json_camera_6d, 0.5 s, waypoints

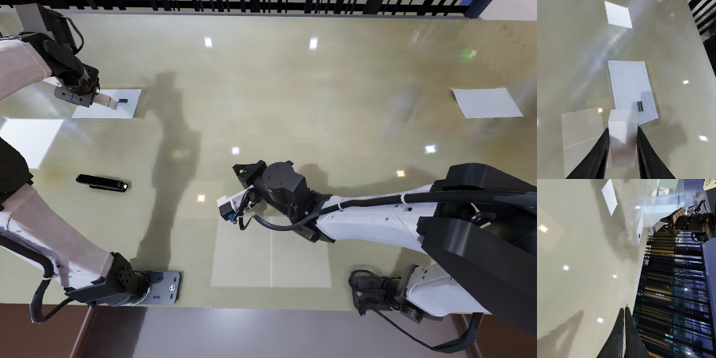R -79 -27 509, -72 -44 54, -24 -57 -78, 0. L -519 -243 552, -57 -8 82, 21 -98 5, 30. Camera 549, 0 -41 -91
{"right": {"position": [-0.079, -0.027, 0.509], "rotation": [-0.652, 0.694, -0.307, -0.242, -0.573, -0.783], "gripper": 0.000}, "left": {"position": [-0.519, -0.243, 0.552], "rotation": [-0.795, -0.199, -0.574, 0.209, -0.977, 0.049], "gripper": 0.030}}

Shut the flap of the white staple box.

{"right": {"position": [-0.079, -0.027, 0.508], "rotation": [-0.652, 0.694, -0.306, -0.243, -0.573, -0.782], "gripper": 0.000}, "left": {"position": [-0.346, -0.201, 0.507], "rotation": [-0.750, -0.642, -0.158, 0.639, -0.765, 0.077], "gripper": 0.019}}
